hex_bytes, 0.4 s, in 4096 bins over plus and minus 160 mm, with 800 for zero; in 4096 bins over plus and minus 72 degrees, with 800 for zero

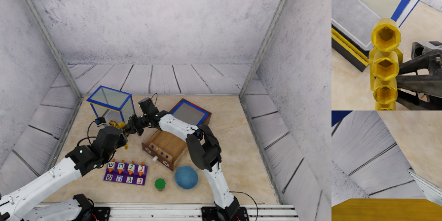R -215 714 482, -91 40 -14, 41 74 -53, 13. L -220 665 427, 3 56 83, 90 -37 22, 59. Camera 879, 0 76 65, 100 0 0

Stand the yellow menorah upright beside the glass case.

81580C808800804800FFF7FB801808800800800592
